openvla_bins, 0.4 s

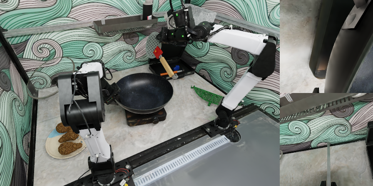R 97 -287 804, -54 -21 81, 84 -4 55, 4. L -108 45 770, 39 54 74, 78 -63 6, 13. Camera 665, -1 -77 -64

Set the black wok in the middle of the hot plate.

128 128 128 128 128 128 0 128 128 128 129 129 127 94
